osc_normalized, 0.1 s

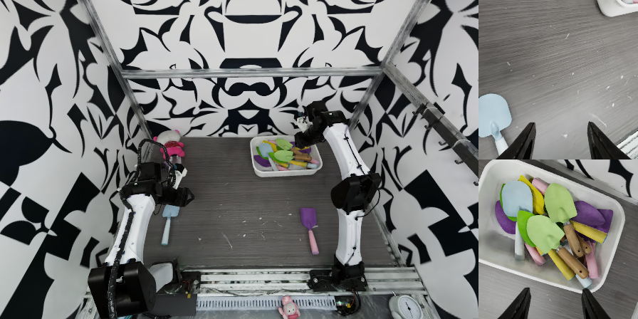R 506 -225 220, 41 8 -91, 36 -93 9, 53. L 269 265 177, 39 -41 -83, -32 -90 29, 55. Camera -118 63 895, 62 -1 -78, -1 -100 0

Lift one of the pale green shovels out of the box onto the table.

[-0.009, -0.028, -0.024, -0.134, 0.033, 0.147, 0.06, 0.000, 0.000, 0.000, 0.000, 0.000, 0.000, -0.16]
